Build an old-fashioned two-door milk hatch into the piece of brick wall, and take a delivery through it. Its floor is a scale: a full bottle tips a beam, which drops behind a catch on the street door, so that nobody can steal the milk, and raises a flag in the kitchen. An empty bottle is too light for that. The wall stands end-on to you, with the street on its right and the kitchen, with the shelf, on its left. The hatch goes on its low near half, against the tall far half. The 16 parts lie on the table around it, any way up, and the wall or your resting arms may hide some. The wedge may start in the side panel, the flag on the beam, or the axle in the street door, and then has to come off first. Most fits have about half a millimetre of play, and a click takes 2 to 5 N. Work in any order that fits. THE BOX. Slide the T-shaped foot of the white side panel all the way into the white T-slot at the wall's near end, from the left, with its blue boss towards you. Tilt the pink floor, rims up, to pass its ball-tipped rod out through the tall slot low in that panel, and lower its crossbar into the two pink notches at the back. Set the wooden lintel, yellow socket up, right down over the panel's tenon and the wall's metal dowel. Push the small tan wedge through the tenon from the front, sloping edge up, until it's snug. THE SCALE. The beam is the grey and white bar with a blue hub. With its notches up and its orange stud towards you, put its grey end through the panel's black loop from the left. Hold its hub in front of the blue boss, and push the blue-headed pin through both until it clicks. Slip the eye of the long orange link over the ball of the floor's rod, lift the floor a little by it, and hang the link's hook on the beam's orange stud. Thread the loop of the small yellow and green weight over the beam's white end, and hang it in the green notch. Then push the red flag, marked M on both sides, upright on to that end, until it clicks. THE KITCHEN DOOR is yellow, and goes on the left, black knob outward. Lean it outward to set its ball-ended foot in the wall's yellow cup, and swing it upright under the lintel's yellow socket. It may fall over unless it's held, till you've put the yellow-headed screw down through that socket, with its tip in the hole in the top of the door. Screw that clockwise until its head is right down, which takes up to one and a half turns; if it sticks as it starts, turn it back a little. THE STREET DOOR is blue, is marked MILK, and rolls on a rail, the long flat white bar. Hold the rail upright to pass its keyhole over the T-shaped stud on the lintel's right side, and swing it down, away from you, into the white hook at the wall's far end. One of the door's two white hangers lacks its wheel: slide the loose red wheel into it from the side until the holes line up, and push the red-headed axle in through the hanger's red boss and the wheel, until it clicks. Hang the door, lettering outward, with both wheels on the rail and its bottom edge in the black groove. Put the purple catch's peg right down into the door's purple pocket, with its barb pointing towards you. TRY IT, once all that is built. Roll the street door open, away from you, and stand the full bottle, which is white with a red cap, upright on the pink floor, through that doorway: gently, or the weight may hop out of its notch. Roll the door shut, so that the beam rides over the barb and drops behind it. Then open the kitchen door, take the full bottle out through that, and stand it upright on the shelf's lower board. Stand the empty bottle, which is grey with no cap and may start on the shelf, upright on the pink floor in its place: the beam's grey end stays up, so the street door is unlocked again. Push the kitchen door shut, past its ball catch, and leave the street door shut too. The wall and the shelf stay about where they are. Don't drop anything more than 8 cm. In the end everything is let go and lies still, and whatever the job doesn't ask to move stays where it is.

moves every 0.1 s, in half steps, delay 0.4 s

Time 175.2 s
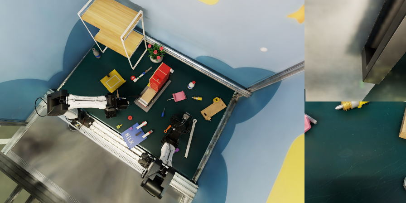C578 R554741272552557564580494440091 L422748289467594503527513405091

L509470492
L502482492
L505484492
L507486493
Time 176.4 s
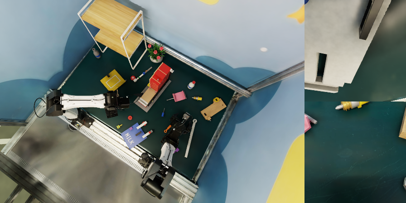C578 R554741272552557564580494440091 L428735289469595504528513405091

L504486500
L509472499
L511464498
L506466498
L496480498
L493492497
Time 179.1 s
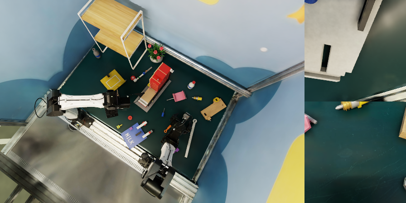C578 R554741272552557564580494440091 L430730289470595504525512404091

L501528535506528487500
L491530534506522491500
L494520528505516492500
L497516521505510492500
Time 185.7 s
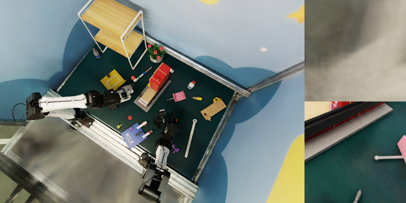C578 R518738280493549587597482518091 L440733306523590536536527411079

R414496510502442492500 L579446531525474420490
R415496509502444492500 L578446529525474420490
R420492513503448493500 L574450531523474421490
R424488515503452493500 L573452529523474421490
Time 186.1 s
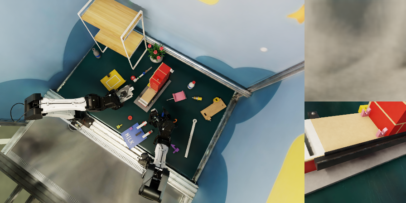C578 R506735284472546584587475542091 L447733308539579548550525417079

R445494507501464497500 L555450524518480434490
R466498498500478500500 L549448521517482437490
R482506490497486502500 L547448522516480435490
R486506490495490503500 L545462519516482440490
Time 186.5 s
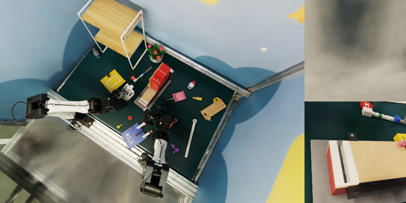C578 R495733287454546576573470562091 L455733311552562559563519425079

R487506491495492503500 L537472514515482445490
R489504493497494502500 L526460512510486453490
R491502496498494501500 L521454510509490459490
R493500500 L515456509507492462490
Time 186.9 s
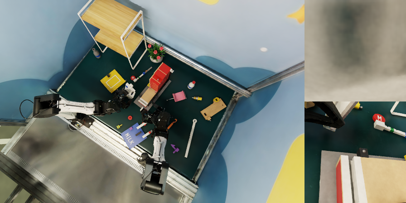C578 R491732288448546572566468568091 L461733313557547567571512431079

R496498500 L514472508507492470490
L508482505506494475490
L507482503505496478490
L508480502505496478490
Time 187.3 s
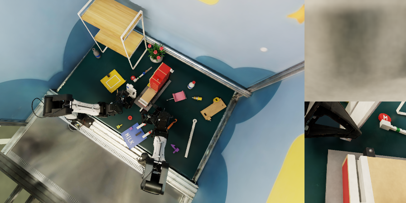C578 R490733287446547570564469570091 L465734314559537572576507435079

L509480504505496478490
L507480503504496481490
L507474503504498481490
L506468501503498479490
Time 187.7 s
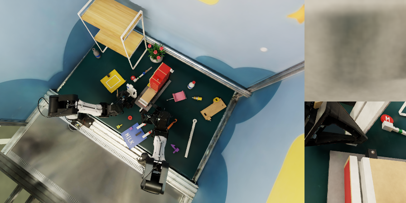C578 R490733287445547569564470571091 L466736314558534574577505437079

L506468501504498481490
L503472501504498483490
L503474501504498483490
L501476502502498485490
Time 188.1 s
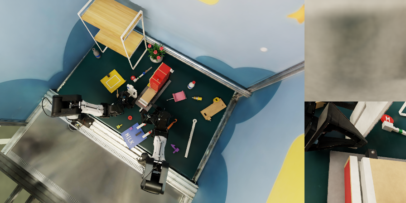C578 R490733287445547569564470571091 L466737314558533575578505437079

L501480502501500487490
L503484501502500492490
L503488501501500494490
L503490501
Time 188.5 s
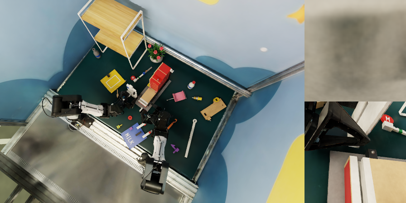C578 R490733287445547569564470571091 L467736314559530575578502438079

L503496501
hold
hold
L505498497
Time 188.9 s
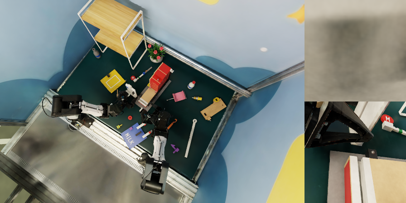C578 R490733287445547569564470571091 L467734315559527576579500438079

L509498492
L513498487502500499490
L516498488
L519500488
L518500491502496499490
L519500488
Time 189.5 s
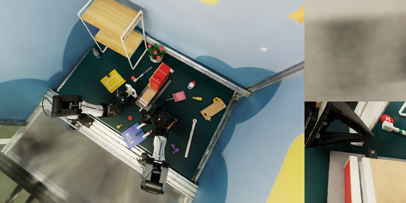C578 R490733287445547569564470571091 L467734314560527576579500438079

L517502489
L511504495
L506506501
L504508502
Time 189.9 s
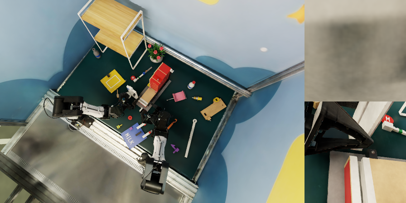C578 R490733287445547569564470571091 L469733312560526576578500438079

L504508502
L504508502
L503506501
L500504500
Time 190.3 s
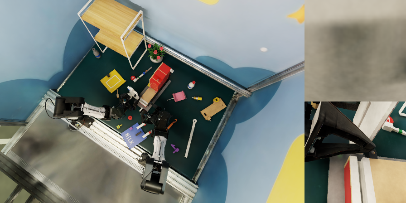C578 R490733287445547569564470571091 L470733311560525576579500438079

hold
hold
hold
hold
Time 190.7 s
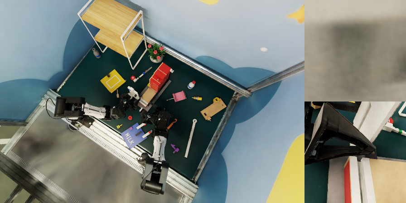C578 R490733287445547569564470571091 L471733311559525577579500439079

hold
L505500497
L508500495501498497490
L512502490
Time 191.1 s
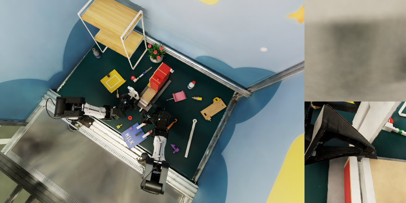C578 R490733287445547569564470571091 L471734311559526577579500439079

L513502487
L511502491
L512502490
L512502490
L512502490
L518502487
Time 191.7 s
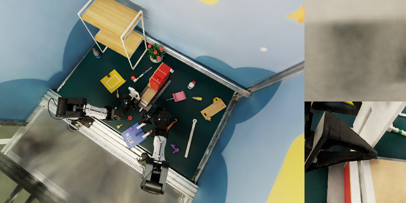C578 R490733287445547569564470571091 L472733310558525578580500440079

L521502484497506499490
L500500500500500500490
L500500500
hold
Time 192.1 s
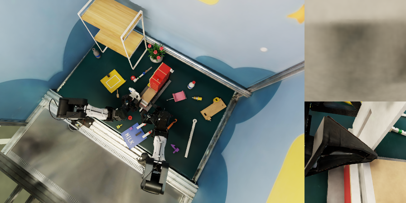C578 R490733287445547569564470571091 L473733309556524579581501442079

hold
L507502496
L512502490497506499490
L512502490497506499490
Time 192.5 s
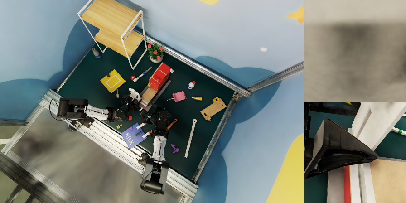C578 R490733287445547569564470571091 L473733309555524580582502443079

L516502488497508499490
L521502484496510498490
L524502482496512498490
L528500480496512498490
L531500478495514496490
L500500500500500500490
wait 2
L503500498
L498500501
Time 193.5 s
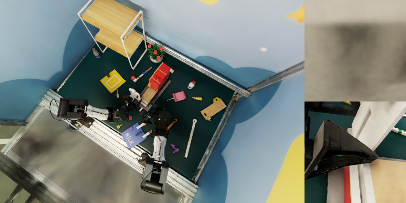C578 R490733287445547569564469571091 L473733309554524581583503444079

L494500506
L489500509
L486500511
L486500511
L486500511497510499490
L486500511497514499490
L488500510498512501490
L490498506500508504490
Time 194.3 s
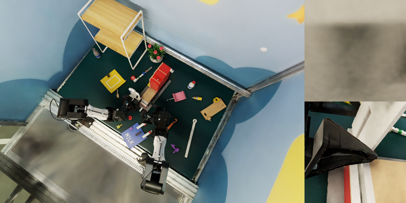C578 R490733287445547569564469571091 L473733309555524580582501443079

L492498503502506506490
L492498503502504506490
L490498504503504505490
L490498504
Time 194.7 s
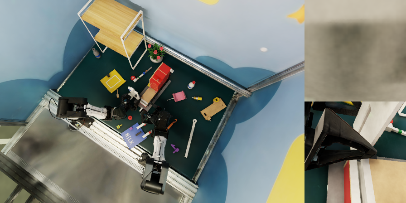C578 R490733287445547569564469571091 L472734310559524577580497440079

L492500503
L497498502
L501492502
L501492502
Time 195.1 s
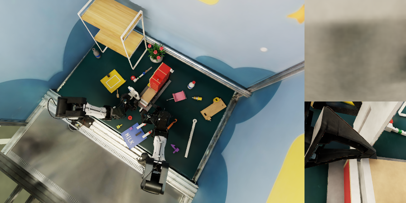C578 R490733287445547569564469571091 L471734310561525576578499438079

L503492501
L501494502
L501496502
L501496502
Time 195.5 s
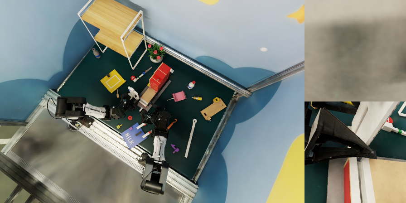C578 R490733287445547569564469571091 L471735311560526575578501437079

L503496501
L503496501
L503496501
L501496502
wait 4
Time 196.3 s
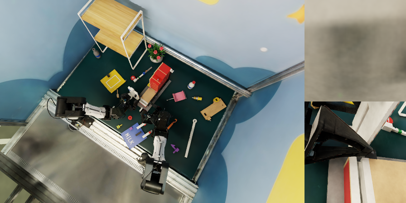C578 R490733287445547569564469571091 L471734311561525576578501437079

L500498500
L501496497499496498490
L501496497
L501496497
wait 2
L500502496
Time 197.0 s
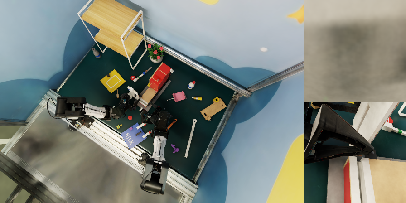C578 R490733287445547569564469571091 L471733311560524576579500438079

L500504496
L501502497
L502502496
L502502496
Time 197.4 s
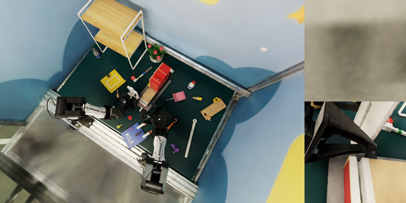C578 R490733287445547569564469571091 L471733311559524577579499439079

hold
hold
hold
hold
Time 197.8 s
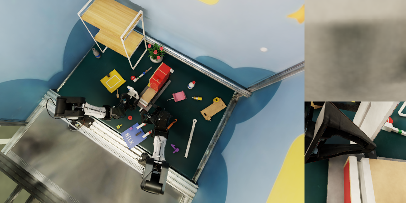C578 R490733287445547569564469571091 L470733311559524577580500439079

hold
hold
hold
L499502498501502502490
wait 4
L502504496
L506504491
L511504488
L514504489
L513504494
L513510494
L515512490
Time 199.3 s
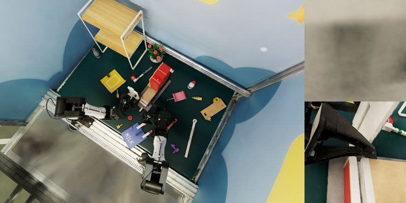C578 R490733287445547569564469571091 L471733310560525577579500439079

L517514489
L520514487
L525514484
L525514484
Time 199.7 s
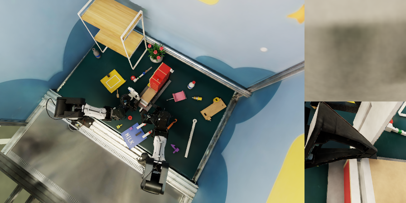C578 R490733287445547569564469571091 L472732309559523577579500439079

L529514479496506500490
L534512476494508499490
L536512475494510499490
L500500500500500500490
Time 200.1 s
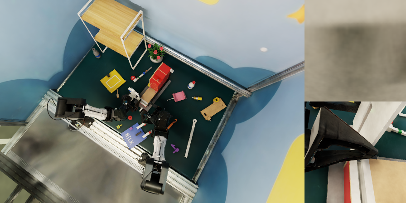C578 R490733287445547569564469571091 L472732309557523579581502442079

L500500500500500500490
hold
L502502496
L498502501
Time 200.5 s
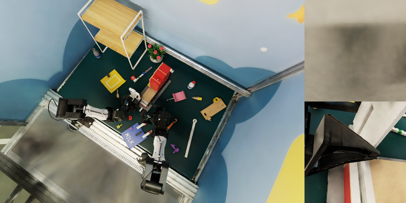C578 R490733287445547569564469571091 L473732309554523581583505444079

L493504504497504499490
L491504508496506498490
L487504513496506498490
L490506514494508494490
L492508514493512493490
L495506510494510494490
L500502507498508497490
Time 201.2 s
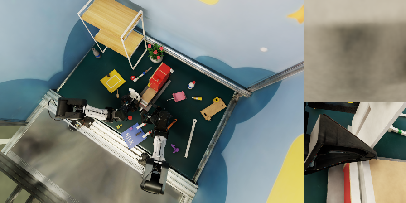C578 R490733287445547569564469571091 L472732309556524580581504442079

L503496505
L502494506
L497498507
L497498507
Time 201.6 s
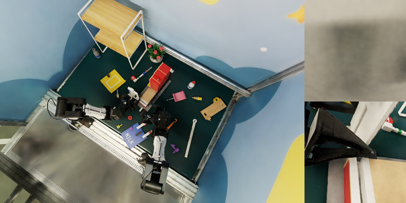C578 R490733287445547569564469571091 L471734310559525577579501439079

L497498507
L499498506
hold
hold
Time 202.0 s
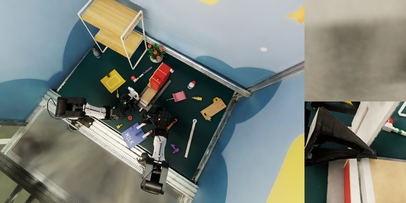C578 R490733287445547569564469571091 L471734310561525576578500437079

hold
hold
L500502496498498501490
L502502492499496503490
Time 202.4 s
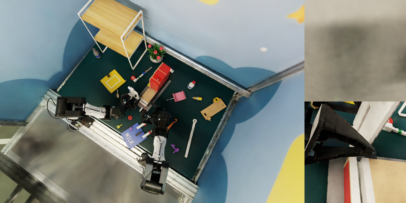C578 R490733287445547569564469571091 L471733310561524575578500437079

L507502489
L511504488499494503490
L515500486
L516502485
L515508486
L514510489
L516510485
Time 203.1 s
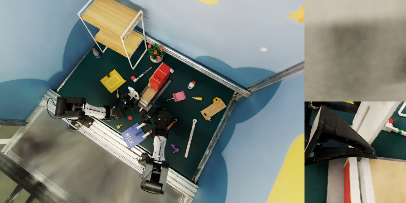C578 R490733287445547569564469571091 L471733310560525576578501438079

L521512482
L523512481
L527512476
L531512474496504498490
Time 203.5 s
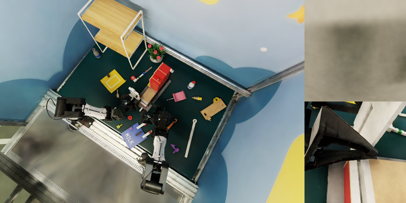C578 R490733287445547569564469571091 L472732309559524577579501439079

L532512472495506496490
L532512472495508496490
L500500500500500500490
hold
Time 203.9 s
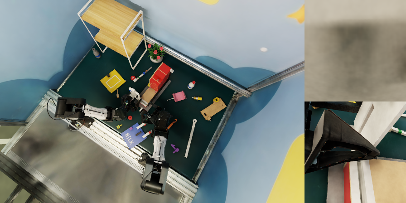C578 R490733287445547569564469571091 L473732309556524579581503442079

hold
L504502495
L504500495
L499502498
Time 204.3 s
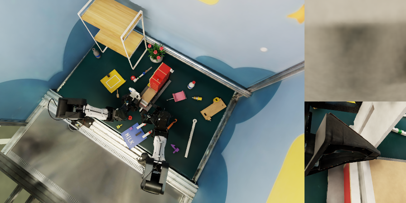C578 R490733287445547569564469571091 L473732309555523580582504443079

L495502503499504498490
L490504506
L491502508498502497490
L494502509497504495490
L495502508494508494490
L496502505497508495490
L498500504
hold
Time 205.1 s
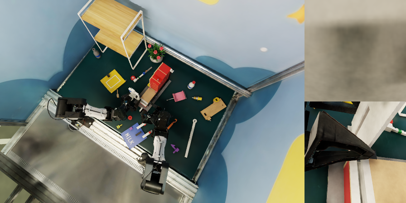C578 R490733287445547569564469571091 L472733309557524578580503440078

L502498503
L500498504
L499500506
L498502504
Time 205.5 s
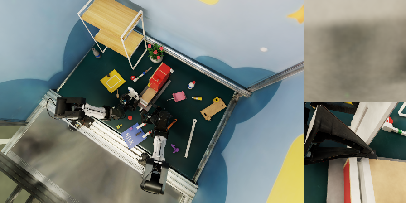C578 R490733287445547569564469571091 L471734310561525575578500437078

hold
hold
hold
L496504505499496503490
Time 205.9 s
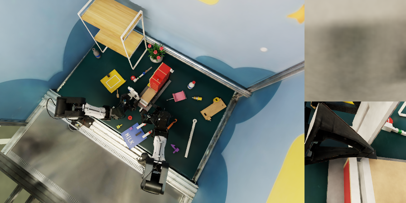C578 R490733287445547569564469571091 L471733310561524575577499437078

L494504509499492503490
L493504507499494503490
L494504506499494503490
L498504504
L498504504
L498502504
L499502503
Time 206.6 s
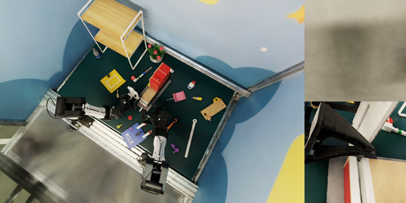C578 R490733287445547569564469571091 L471733310560524576578500438078

hold
hold
hold
hold
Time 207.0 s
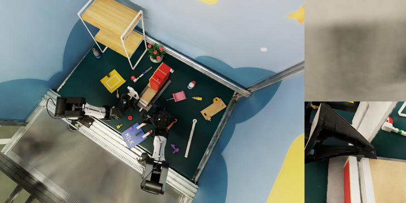C578 R490733287445547569564469571091 L470734311560525576579501438078

hold
hold
hold
L500496500502502499490
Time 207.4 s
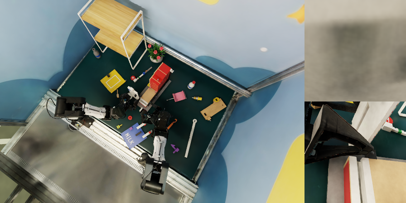C578 R490733287445547569564469571091 L470734311559525577579501439078

L500496500
L499496498
L501496497
L501496497
L501496497
L501496497
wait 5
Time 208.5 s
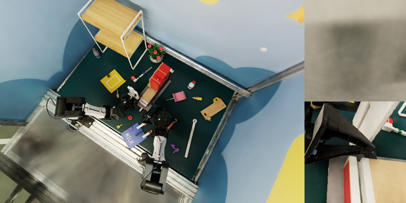C578 R490733287445547569564469571091 L470733311559525577580500439078

hold
hold
hold
hold
